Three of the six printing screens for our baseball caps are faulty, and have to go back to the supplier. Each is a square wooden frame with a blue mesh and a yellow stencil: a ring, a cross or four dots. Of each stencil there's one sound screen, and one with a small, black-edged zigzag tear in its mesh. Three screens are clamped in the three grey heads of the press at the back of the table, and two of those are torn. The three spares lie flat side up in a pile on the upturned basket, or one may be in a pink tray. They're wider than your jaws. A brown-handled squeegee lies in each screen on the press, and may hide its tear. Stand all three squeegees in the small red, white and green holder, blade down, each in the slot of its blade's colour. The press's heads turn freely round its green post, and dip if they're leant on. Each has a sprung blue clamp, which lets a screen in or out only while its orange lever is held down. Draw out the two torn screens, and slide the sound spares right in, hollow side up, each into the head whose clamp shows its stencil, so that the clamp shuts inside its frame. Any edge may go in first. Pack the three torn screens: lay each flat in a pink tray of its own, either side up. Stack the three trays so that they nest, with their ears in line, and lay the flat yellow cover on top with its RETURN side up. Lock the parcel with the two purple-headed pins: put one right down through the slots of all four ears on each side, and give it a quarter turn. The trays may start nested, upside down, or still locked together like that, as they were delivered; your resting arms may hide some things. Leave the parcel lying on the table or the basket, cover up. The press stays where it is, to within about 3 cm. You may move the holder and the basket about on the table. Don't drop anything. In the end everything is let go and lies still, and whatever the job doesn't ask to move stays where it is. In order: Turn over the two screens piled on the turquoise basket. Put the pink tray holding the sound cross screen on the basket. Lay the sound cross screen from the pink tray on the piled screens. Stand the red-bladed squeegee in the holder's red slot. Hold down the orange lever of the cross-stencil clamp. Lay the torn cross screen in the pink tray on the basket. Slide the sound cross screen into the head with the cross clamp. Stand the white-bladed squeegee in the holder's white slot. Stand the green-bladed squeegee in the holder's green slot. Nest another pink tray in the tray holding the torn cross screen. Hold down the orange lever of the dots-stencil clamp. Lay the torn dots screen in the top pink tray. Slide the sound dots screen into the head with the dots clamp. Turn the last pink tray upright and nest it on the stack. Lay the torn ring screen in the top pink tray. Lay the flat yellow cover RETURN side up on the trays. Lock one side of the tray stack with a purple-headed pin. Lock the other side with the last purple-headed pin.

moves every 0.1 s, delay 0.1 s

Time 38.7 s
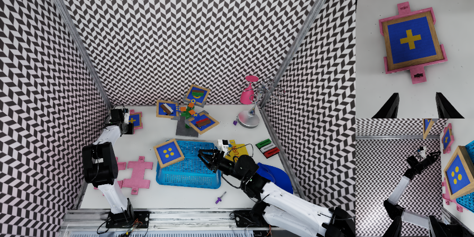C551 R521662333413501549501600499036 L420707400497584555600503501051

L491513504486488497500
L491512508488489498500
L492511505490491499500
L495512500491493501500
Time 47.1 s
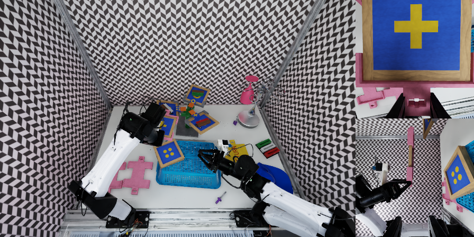C551 R521662333413501549501600499036 L475658344508594534596502473032

L516502476505508497490
L522507470504511498490
L516502478504508497490
L514500484505506496490
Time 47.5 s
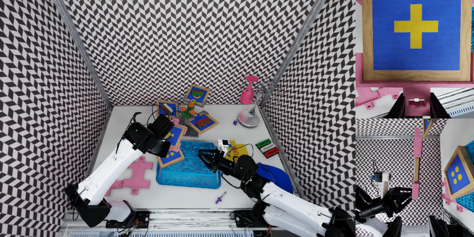C551 R521662333413501549501600499036 L481662336511594532593502463032

L511500487506505496490
L511502485505505497490
L511500486505505496490
L508497491505503496490
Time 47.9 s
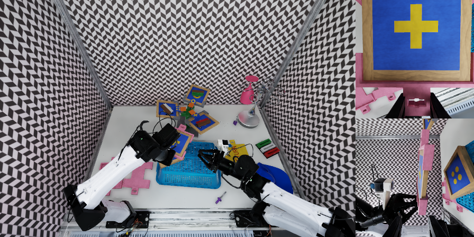C551 R521662333413501549501600499036 L486666330514594532590502456032

L505496493505502496490
L504494495504502496490
L503495495504502497490
L503495495504502497490
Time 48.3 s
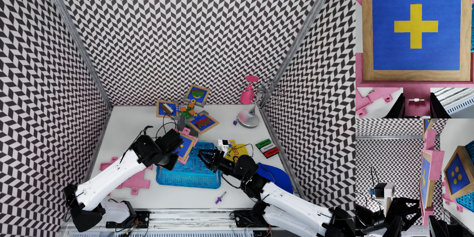C551 R521662333413501549501600499036 L488668328516594532588501453032

L502495495504502497490
L502495495504501497490
L500493497504501497490
L499492498504500497490
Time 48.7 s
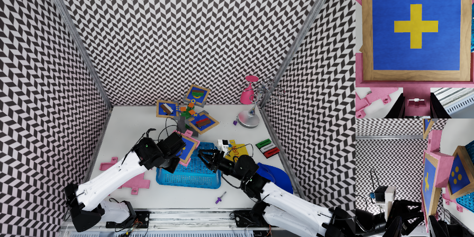C551 R521662333413501549501600499036 L490670326516594531587502450032

L497491500504499497490
L497491500504499497490
L497491500504500497490
L496491501503500497490
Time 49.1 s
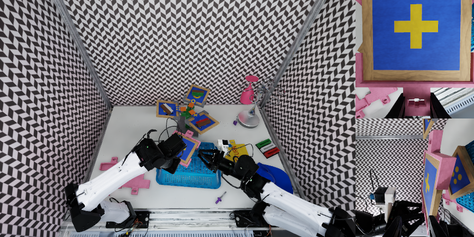C551 R521662333413501549501600499036 L490669326517593532587501451032

L497492501503500498490
L498495501
L500498501
hold
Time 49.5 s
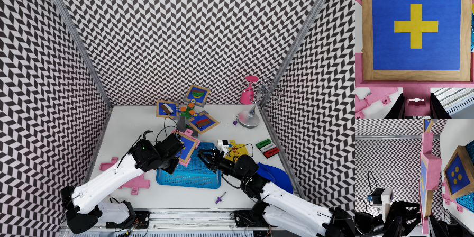C551 R521662333413501549501600499036 L490668325518592534587501451032

hold
hold
R497505502
R493510503499500501500
R490514504
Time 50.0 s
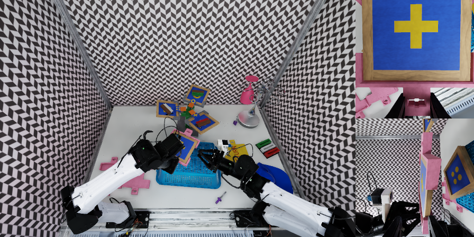C551 R520663334413501549501600499036 L490668326518592535587501451032

R490515504499499502500
R489507506501500503500
R488501508502500504500
R491496505502500504500
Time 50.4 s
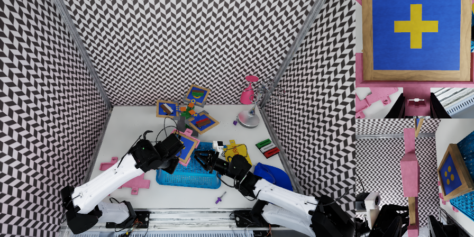C551 R516669335412504547502600496036 L490668326518592535587501451032

R492492505502501504500
R492488505502501504500
R490489506502501503500
R492488507502501503500
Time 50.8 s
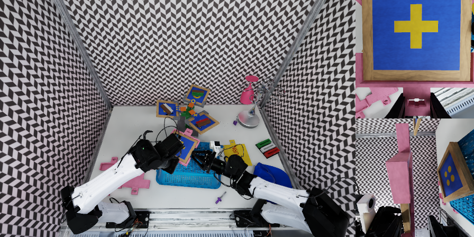C551 R514671336412503547502600496036 L490667326518592535587501451032

R492488507502501503500
R492488507502501503500
R491489507502501503500
R493489505502501503500
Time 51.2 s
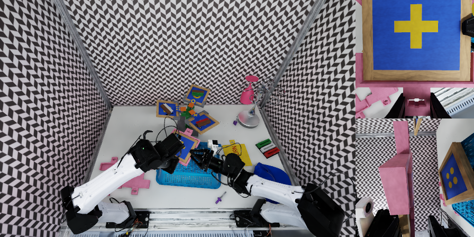C551 R512670338412503547501600496036 L490667326519592535587501451032

R496490504502501503500
R498490503502501502500
R498490503501501502500
R498491503
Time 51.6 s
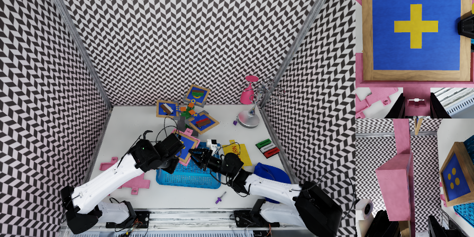C551 R511670338411502546501600497036 L490667326519592535587501451032

R498491503
R499494502
R499497501500501501464
R500500500500501500464
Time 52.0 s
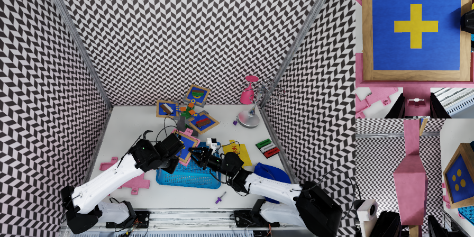C551 R511667339412500547499600498014 L490667326518592535587501451032

R500500500500500500485
R500501500500500500492
R500501500500500500492
R500501500500500500492
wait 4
R500497500
R501494500
R501490500
R501487500
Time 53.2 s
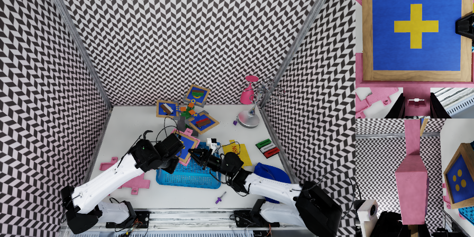C551 R510667339412500547499600498009 L490667326518592535587502451032

R502482501
R503477501
R510473498
R515470493
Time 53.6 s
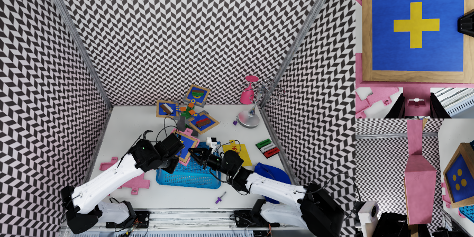C551 R510665339412503548501600496009 L490667326518592535587502451032

R523471488503500502492
R528477486 L499501499
R530484494504499497492 L499502499
R529490502508498493492 L499502499
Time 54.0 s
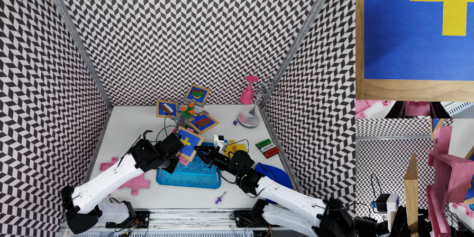C551 R519654336413496550496600501009 L490667326519592535587501450032

R527494514513496489492 L499501499
R524490519519494487492 L499502499
R523484520524492487492 L499502499
R521482518526490486492 L498501499
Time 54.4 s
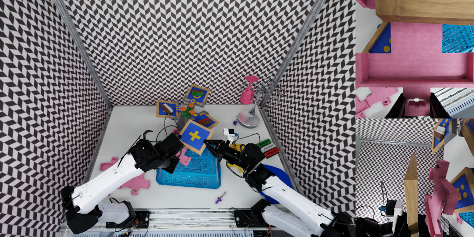C551 R529652346415499552507599513009 L490667326519592535587501450032

R520482516527489486492 L504500493
R519481515528489486492 L510499486499499500490
R517482512527489487492 L518498476500498500490
R515483509526490488492 L522495471500495501490
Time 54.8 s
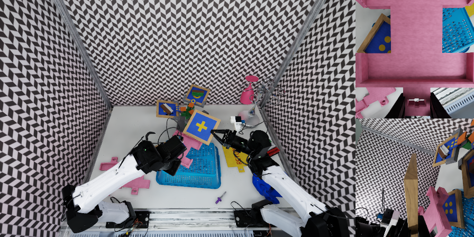C551 R537648355412500548519592534009 L494667321520592533585500448032

R512484506524491490492 L519494474501493501490
R511485505523492491492 L519495477502491501490
R512486507522492491492 L519497478502489502490
R513486508521493491492 L521497477503489502490
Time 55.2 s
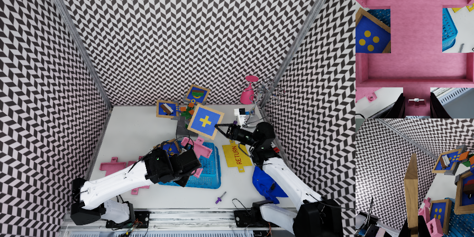C551 R541645360410499543524583551009 L504666311520592532586499449032

R513486509521494491492 L524499479503488502490
R512487507522494491492 L524500481503487502490
R512489507521495491492 L524501483503486502490
R512491507521495490492 L526504486504485501490
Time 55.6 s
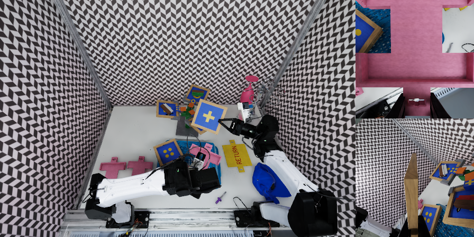C551 R546642365408499540528570566009 L516667302518593533589499455032

R512491507521495490492 L527507489504484502490
R511492507519495491492 L527508493504484502490
R511495507518495491492 L525513505504482502490
R511497506517496491492 L522517516504481503490
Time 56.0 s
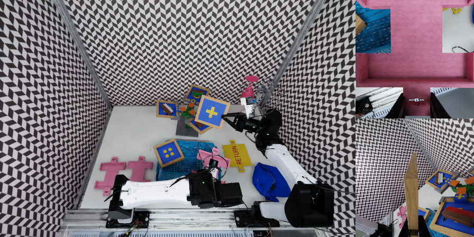C551 R549639369407499538531553579009 L528670297514593535594498466032

R510498505517496491492 L518519522504481503490
R509498504517496491492 L509519533504483503490
R508499505517496491491 L498519542504485503490
R508500505516496491492 L493516545504487502490
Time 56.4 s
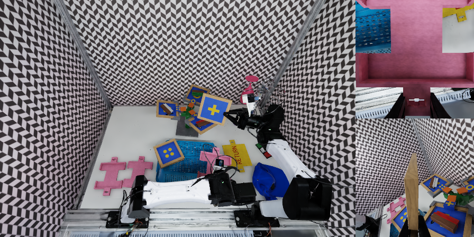C551 R551638372406500535533536587009 L535677303507593536598499482032

R508501504516496491492 L488518546504491503490
R508502503516497491492 L484519544504494503490
R507502502515497491492 L483517540504496504490
R506503501517496490492 L486513530504498502490
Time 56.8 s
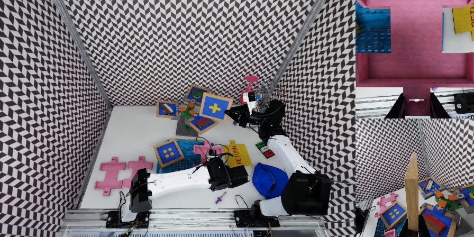C551 R553637374406502534534519592009 L532684315502593537600501492032

R505504501519496489492 L490509521504500500490
R503506500521495489492 L492504512504501500490
R501508498522495488492 L493498509504501500490
R499509496522495488492 L494492507504501499490
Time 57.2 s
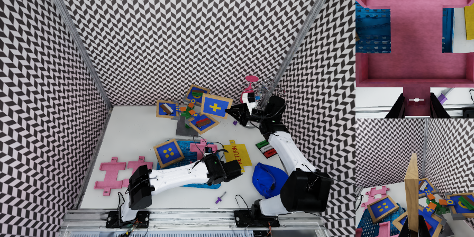C551 R553637376406505532532492594009 L530690320500593537600503493032

R498509494522495488492 L492491506504501500490
R496509492523495488492 L490492506504501501490
R495510492523495488492 L490492506503500502490
R494511491523495488492 L491493505503500502490
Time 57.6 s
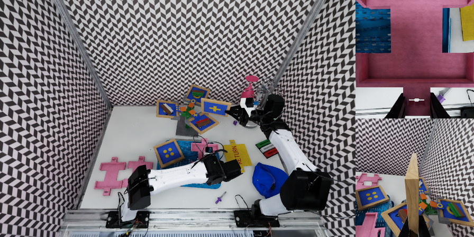C551 R553639375406509532527466590009 L530689321502592538600501492032

R491511490523496488492 L493496504502500502490
R490511488523496488492 L495498502
R490510486523496488492 L496499500
R490510483523496488492 L497501500
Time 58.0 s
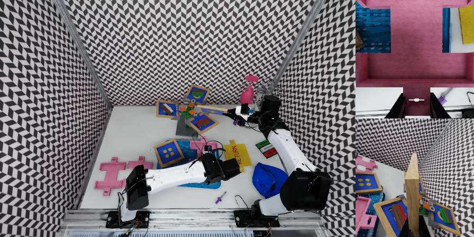C551 R550642374406512531519445581009 L529687322502592540600501492032

R491509482521497489492 L498501499
R493508483516497491492
R494508485513498493492
R495508486511498494492
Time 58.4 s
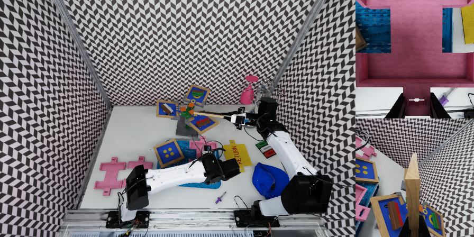C551 R548643372406516532510425566009 L529687322501592540600503492032

R494508485510498494492
R495505486510497495492
R495504486509498495492
R496505486507498496492
